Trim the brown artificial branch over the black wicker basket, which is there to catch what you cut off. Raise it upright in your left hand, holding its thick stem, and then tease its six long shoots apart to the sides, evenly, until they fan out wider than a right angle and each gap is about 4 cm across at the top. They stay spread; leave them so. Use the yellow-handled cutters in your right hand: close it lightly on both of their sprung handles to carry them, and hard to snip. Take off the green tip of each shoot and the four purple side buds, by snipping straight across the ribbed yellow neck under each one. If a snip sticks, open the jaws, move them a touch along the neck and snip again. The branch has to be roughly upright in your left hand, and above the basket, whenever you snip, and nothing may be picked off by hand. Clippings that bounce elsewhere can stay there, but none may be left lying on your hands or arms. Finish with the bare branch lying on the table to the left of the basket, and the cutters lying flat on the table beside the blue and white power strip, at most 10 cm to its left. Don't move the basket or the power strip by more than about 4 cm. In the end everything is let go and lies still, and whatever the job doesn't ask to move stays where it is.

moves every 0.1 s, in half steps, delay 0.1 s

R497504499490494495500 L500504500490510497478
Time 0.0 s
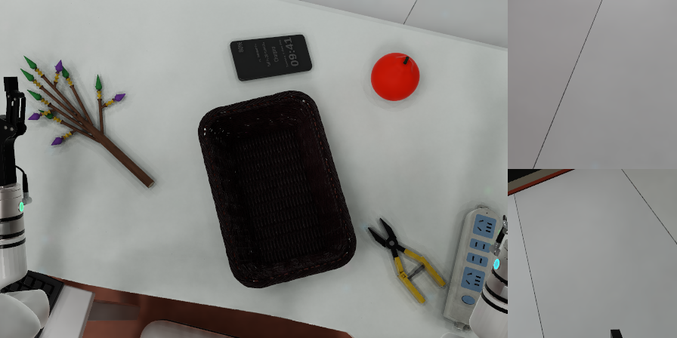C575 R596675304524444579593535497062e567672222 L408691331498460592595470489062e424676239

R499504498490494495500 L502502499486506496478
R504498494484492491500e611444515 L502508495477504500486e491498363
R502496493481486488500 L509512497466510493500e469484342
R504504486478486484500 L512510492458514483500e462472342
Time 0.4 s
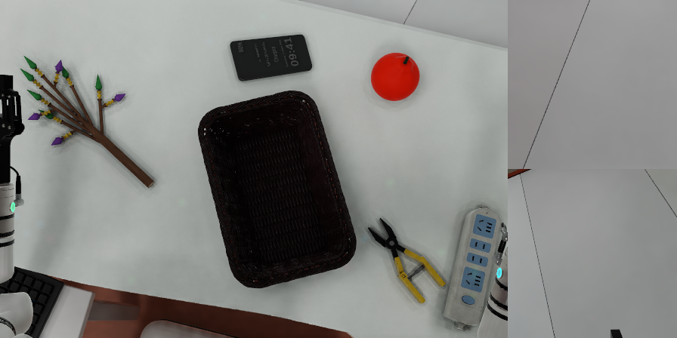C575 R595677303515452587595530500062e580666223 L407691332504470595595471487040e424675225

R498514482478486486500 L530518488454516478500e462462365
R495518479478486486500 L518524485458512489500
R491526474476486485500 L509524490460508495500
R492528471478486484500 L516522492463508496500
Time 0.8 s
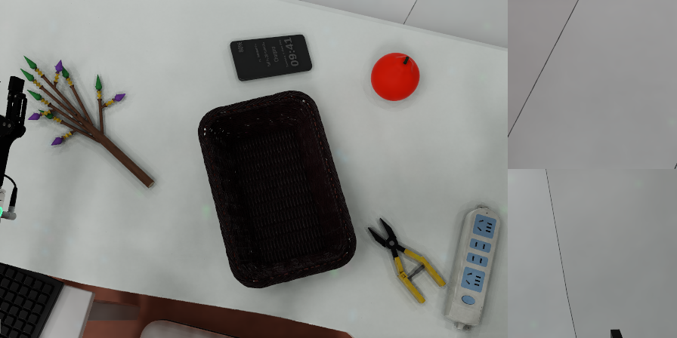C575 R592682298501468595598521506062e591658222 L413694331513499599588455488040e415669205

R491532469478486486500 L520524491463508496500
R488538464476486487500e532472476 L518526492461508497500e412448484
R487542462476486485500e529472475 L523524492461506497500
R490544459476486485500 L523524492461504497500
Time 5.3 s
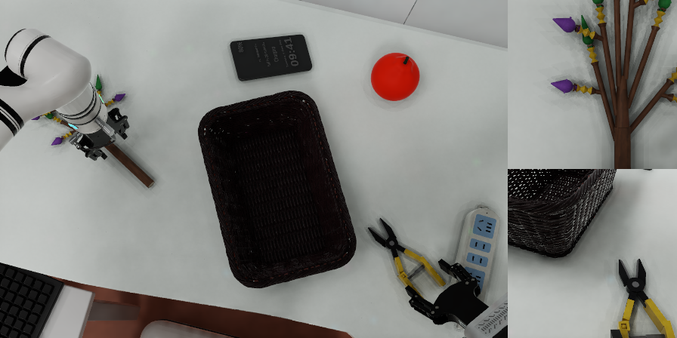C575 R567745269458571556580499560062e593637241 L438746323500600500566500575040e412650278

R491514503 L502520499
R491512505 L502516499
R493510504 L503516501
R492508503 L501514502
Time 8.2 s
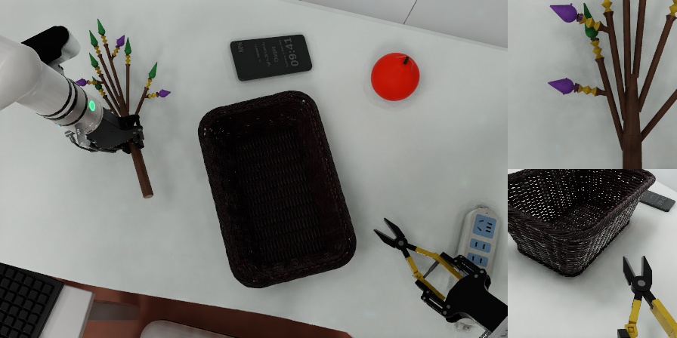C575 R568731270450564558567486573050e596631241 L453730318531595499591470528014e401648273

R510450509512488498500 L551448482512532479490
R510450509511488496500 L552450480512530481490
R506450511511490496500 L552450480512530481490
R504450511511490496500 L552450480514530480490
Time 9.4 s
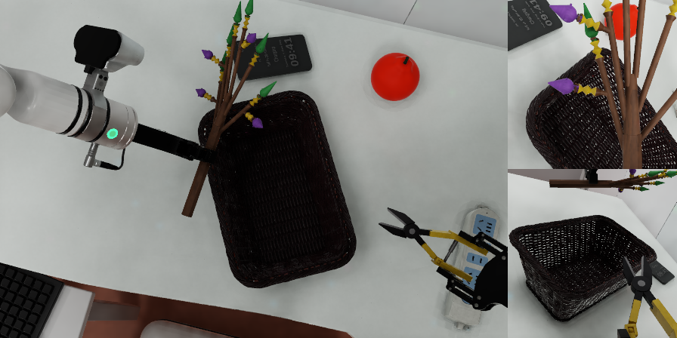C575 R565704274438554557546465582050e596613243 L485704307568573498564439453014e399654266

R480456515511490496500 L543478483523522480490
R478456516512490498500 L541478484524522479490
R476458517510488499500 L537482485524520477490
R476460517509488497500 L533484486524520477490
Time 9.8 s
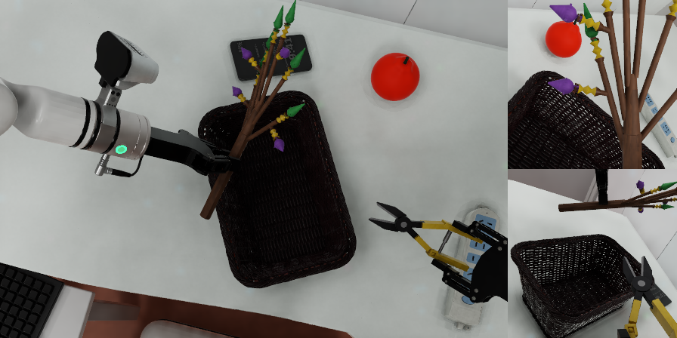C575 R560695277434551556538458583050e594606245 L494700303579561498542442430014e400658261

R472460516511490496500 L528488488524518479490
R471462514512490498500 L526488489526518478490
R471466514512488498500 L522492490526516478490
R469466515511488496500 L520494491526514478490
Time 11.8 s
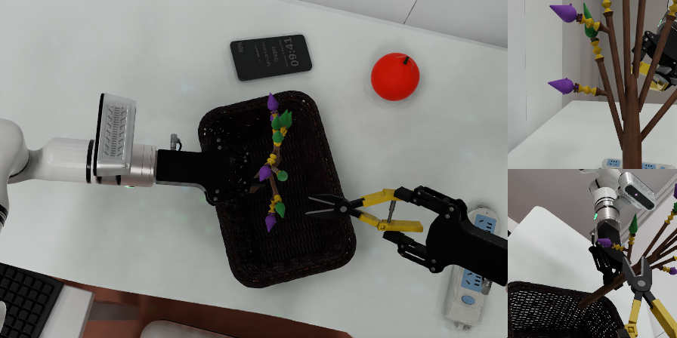C575 R541680283423543548512437577050e586595249 L502698299598518497497500400015e412670251

hold
hold
hold
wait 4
R475492500
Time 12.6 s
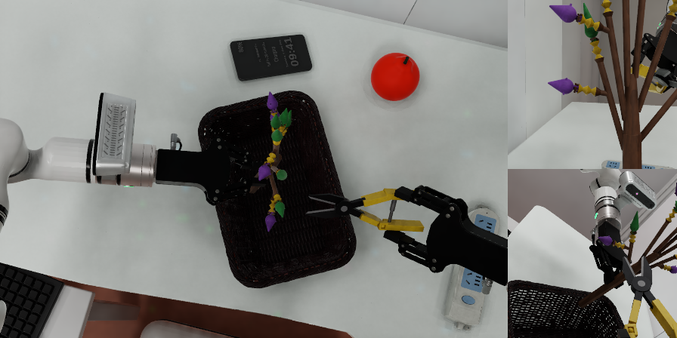C575 R541680283424543548512437577050e586594249 L503698299598517497497500400015e412670251

R449486499501500502500
R445484500
R456492502
R466504493503500501500
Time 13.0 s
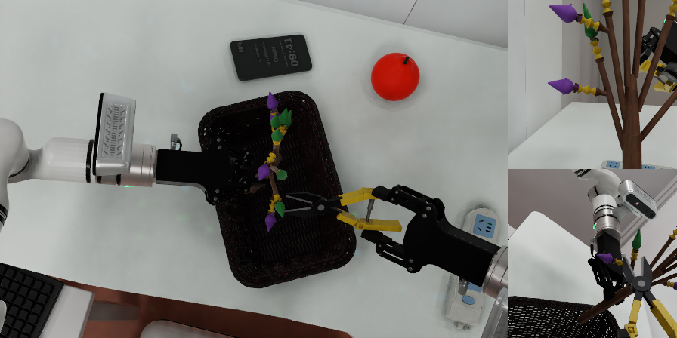C575 R531677283423542548513436576050e584593250 L503698299598517497497500400015e412670251

R473512484507502502500
R487522479506504500500
R493524479506502500500
R497516486
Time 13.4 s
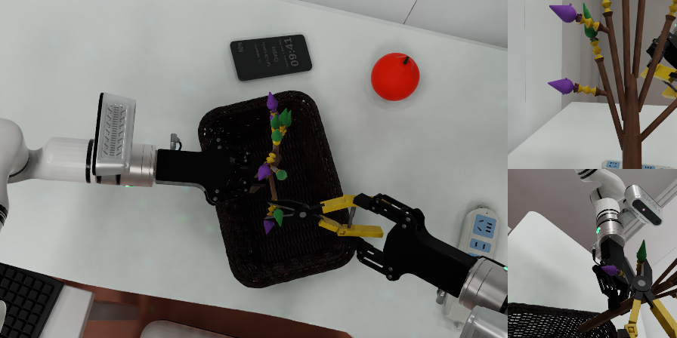C575 R528681280424539552514432572050e585596250 L502698299598517497497500400015e412670251

R497510492
R518504496496500499500
R541506496490500497500
R535464515484498495500
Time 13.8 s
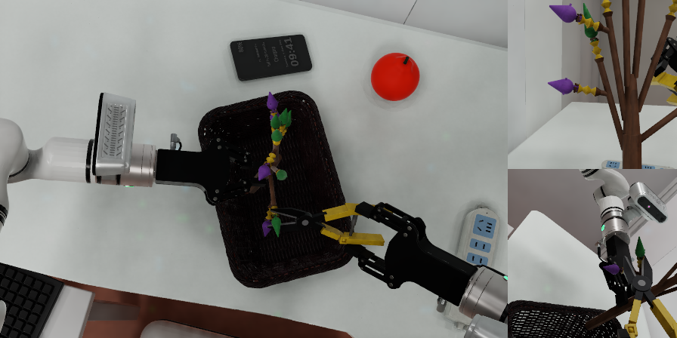C575 R532683279425542550514436575050e584593249 L502698299598517497497500400015e412670251

R514418535479496495500
R501392551482494491500
R502396550482494489500
R490434531491494493500
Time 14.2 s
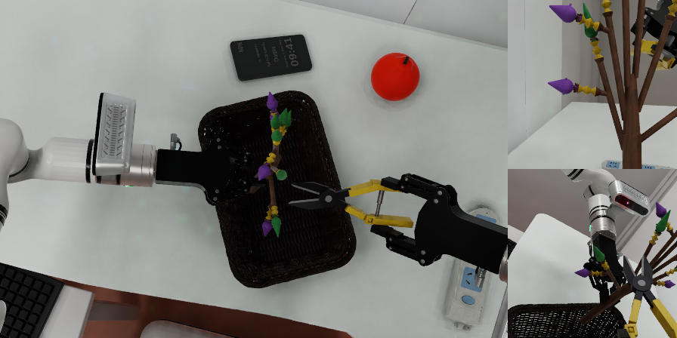C575 R536666286427554541513452587050e574578246 L502698299598517497497500400015e412670251

R479472512498492494500
R478496499
R477498501
R479504488492500501500
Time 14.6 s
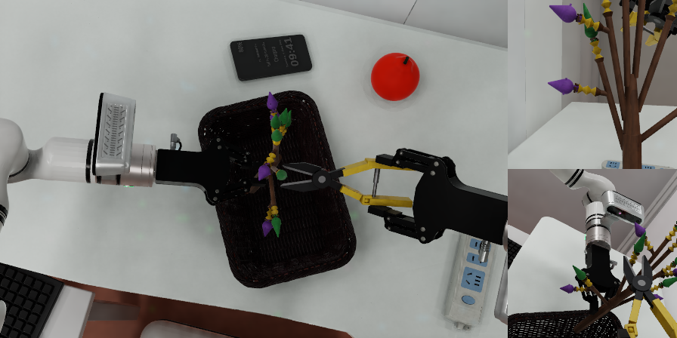C575 R532662288427556538509453588050e567571244 L502698299598517497497500400015e412670251

R479508476486502503500
R486512471484500501500
R491514474484500501500
R496510482490498501500
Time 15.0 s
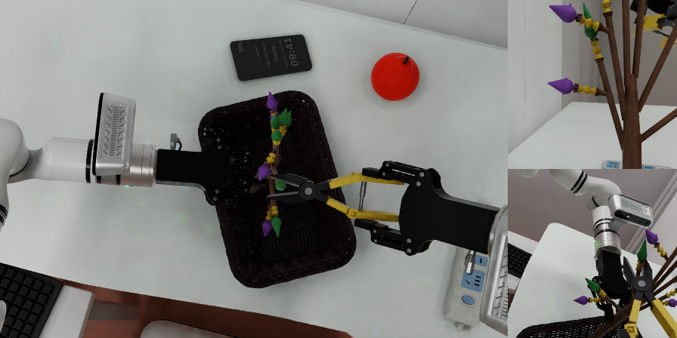C575 R529664283426559533512462592050e565570245 L502698299598517497497500400015e412670251

R498506488
R520504491491502499500
R540502488486504496500
R540472512478508493500
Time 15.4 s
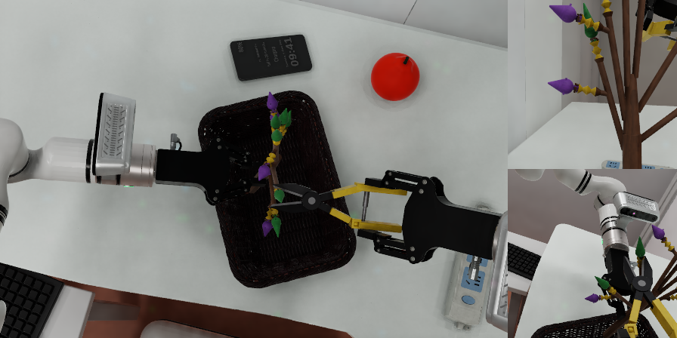C575 R533665281427561530512469594050e563570245 L502698299598517497497500400015e412670251

R528444533472510493500
R492422545474506492500
R473422543471506491500
R466450524483500493500
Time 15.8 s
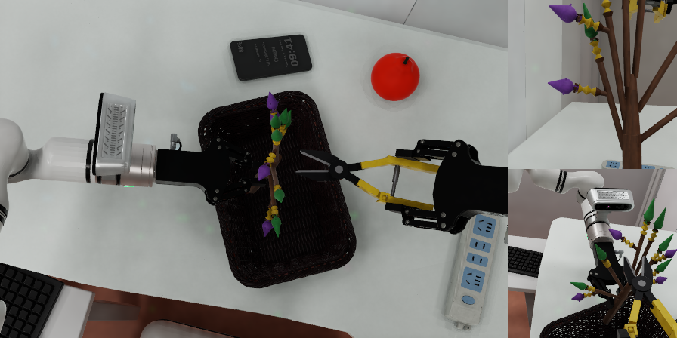C575 R534651290432570522522491597050e556567244 L502698299598517497497500400015e412670251

R477486506490498495500
R481502500493500498500
R476500504
R478502497506500500500
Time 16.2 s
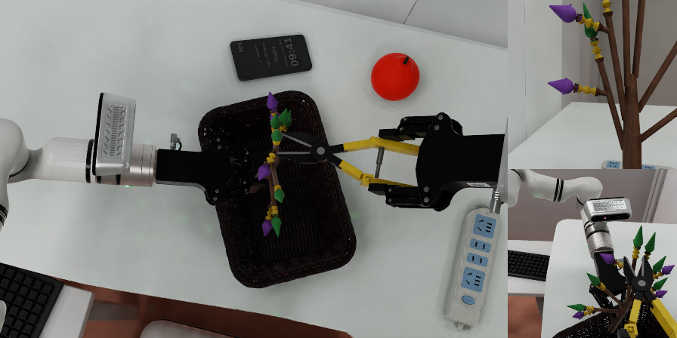C575 R530649291433572518521495598050e550566243 L502698299598517497497500400015e412670251

R484504491512502498500
R490502489510502499500
R492498494506500500500
R498500494508502499500
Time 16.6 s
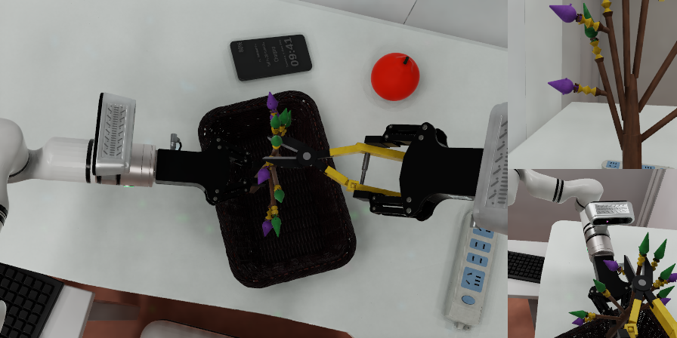C575 R527650289434571523522489597050e547563240 L502698299598517497497500400015e412670251

R499500492510502499500
R498500488511502501500
R498500494508500499500
R499500496504502501500
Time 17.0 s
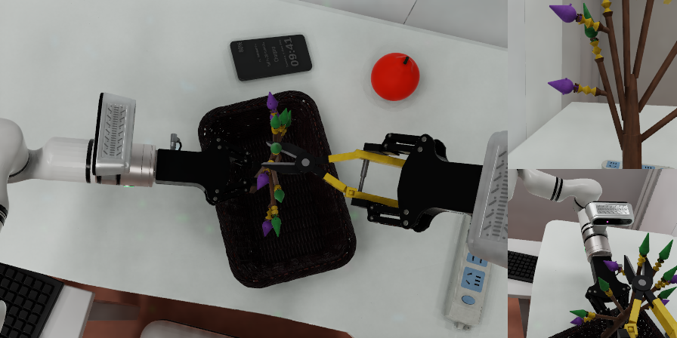C575 R527651287434570528523483596050e547562238 L502698299598517497497500400015e412670251

hold
hold
hold
hold
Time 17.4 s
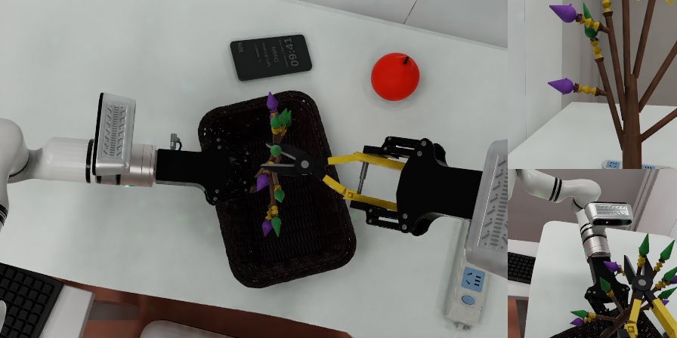C575 R527650287434570530524482595050e548561237 L502698299598517497497500400015e412670252

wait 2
R516502480499504503500 L500500494504504501490
R531504460495510504500 L499500490508506499490
R529532460488516508500 L495500485510512499490
R519554475486518513500 L493500481512514498490
R516546486488516508500 L495498487510510499490
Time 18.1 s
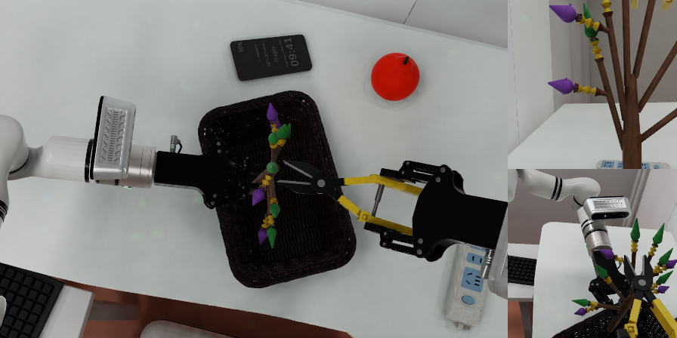C575 R532656280434568532533489594050e553562238 L502698297598517492490507401015e412669253

R508546487489518510500 L495500485510512499490
R499556485486520513500 L493500481515516499490
R493566486481524517500 L494498477515518499490
R484562491483524519500 L494500477515516499490
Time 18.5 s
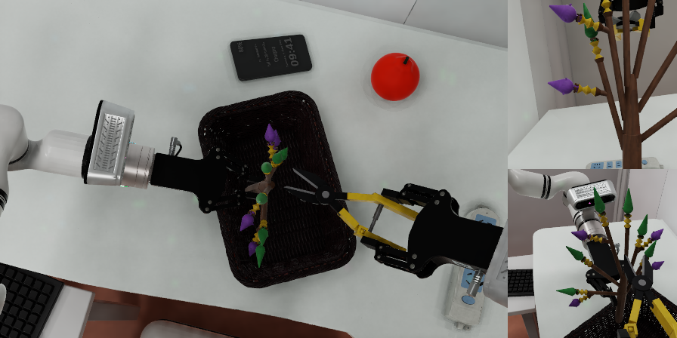C575 R532666278432564535546500589050e559568244 L501698293597517484481517403015e412668257

R484538495486514513500 L495500485508510499490
R487514500487506506500 L498502494
R482500508494500502500
R478498510
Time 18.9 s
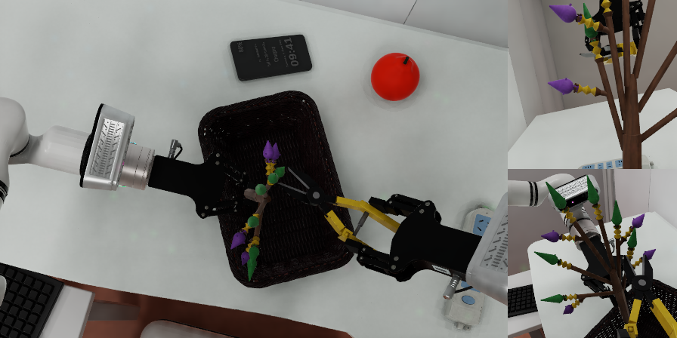C575 R528670278430563535552510585050e560572248 L500698292596518480477520405015e413667258

R485496524487496500500
R493496536473494503500
R497496539473488501500
R499502534471488502500
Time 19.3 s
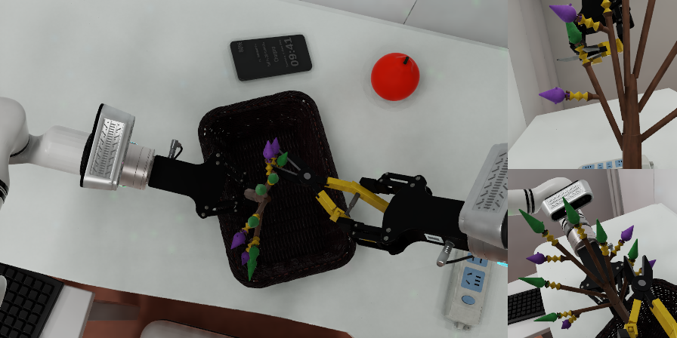C575 R527669286429566524550523584050e556575251 L500698291596518480477520405015e413667258

R503506533471490502500
R505512532471490502500
R504516530469490502500
R503518528469488502500
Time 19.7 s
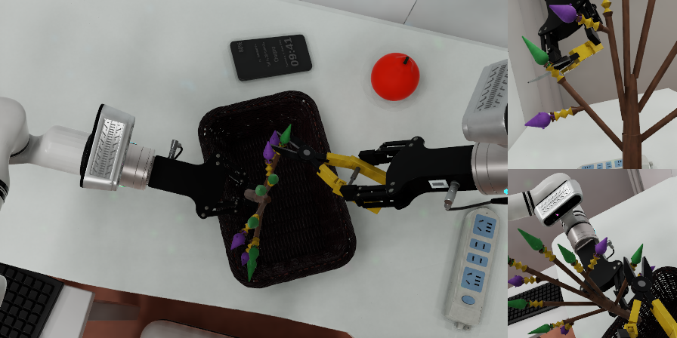C575 R528669294427568505545542579050e556585258 L500698291596518480477520405015e413667258

R503516516479492501500
R501514504490496501500
R518508490501496502500
R538506481511496501500
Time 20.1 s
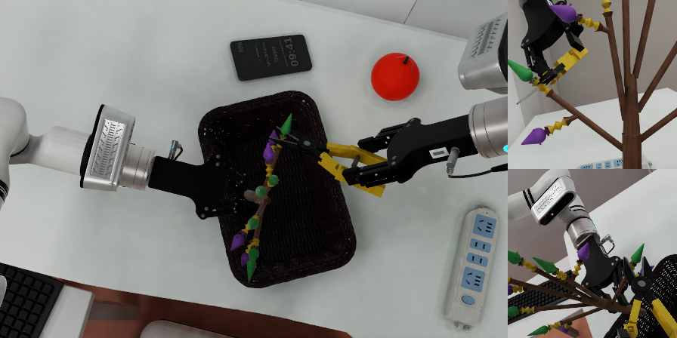C575 R529671296426567497540548578050e560592261 L500698291596518480476520405015e413667258

R527490463518498498500
R505472452525498498500
R487458450527498499500
R490458453529498498500
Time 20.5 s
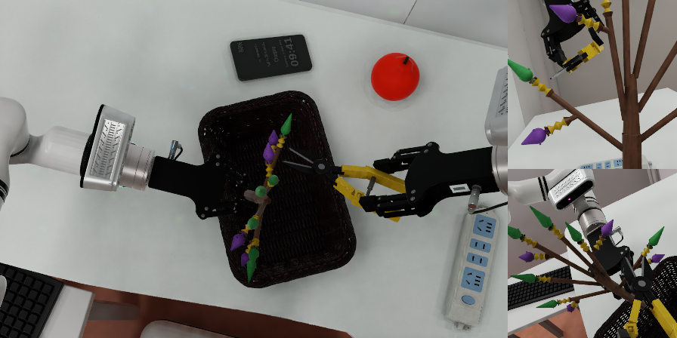C575 R532668286427568506538534586050e559582255 L500698291596518480476520405015e413667258

R490460453529496498500
R490460453530496500500
R488476477520498502500
R485490499511500501500
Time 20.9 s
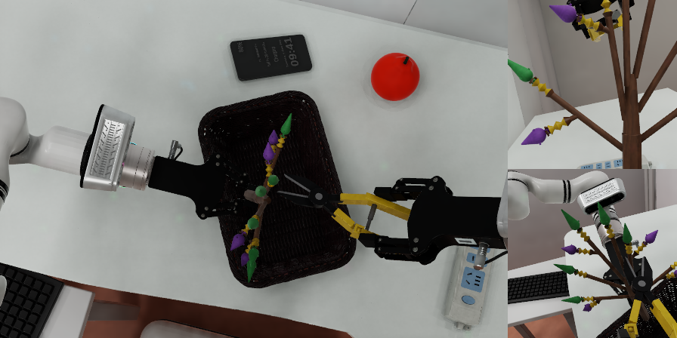C575 R530661278427566517536517592050e557571247 L500698291596518480476520405015e413667259

R482498510506500498500
R477498508 Le490496501
R482498521499498498500 Le490496501
R490498533497496497500
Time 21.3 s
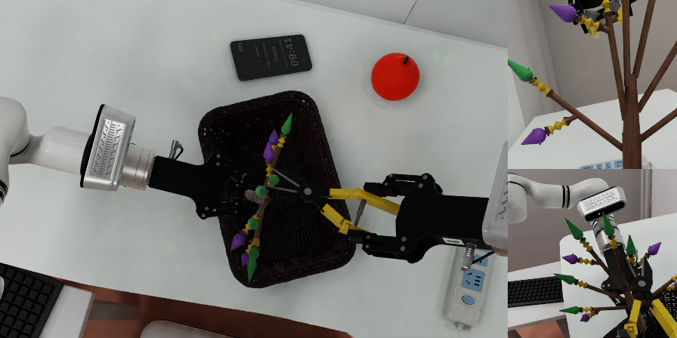C575 R527660281427566518537515592050e555569246 L500698291596518480477520405015e412666259

R496498537496494495500
R500502532496494495500
R504506530496494495500
R504508530496494495500
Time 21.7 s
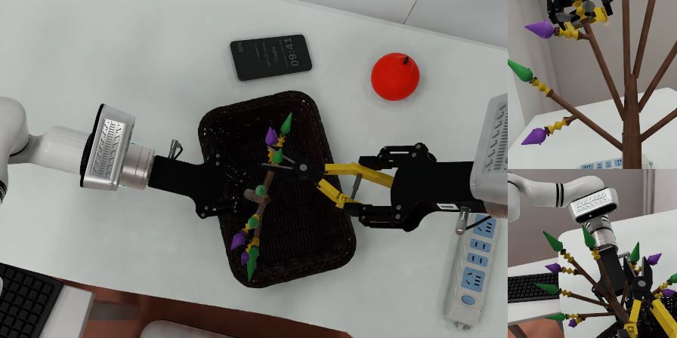C575 R527660288429569515534515593050e553572249 L500698291596518480476520405015e412666259

R503508520
R501506508
R520504497503496497500
R541504490511496494500
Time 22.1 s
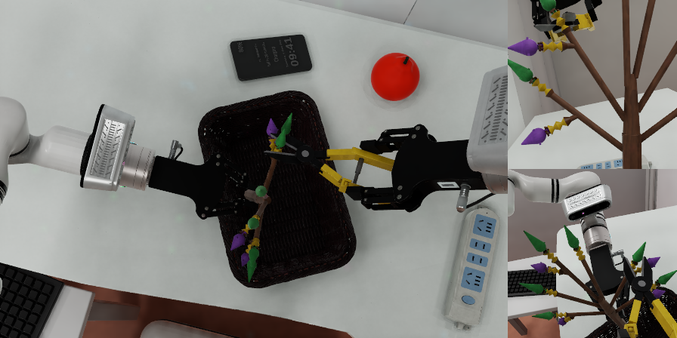C575 R528660291430570513531513594050e552572249 L500698291596518480477520405015e412666259

R525486468518496492500
R496468451524494490500
R481464462519494493500
R483466463518494492500
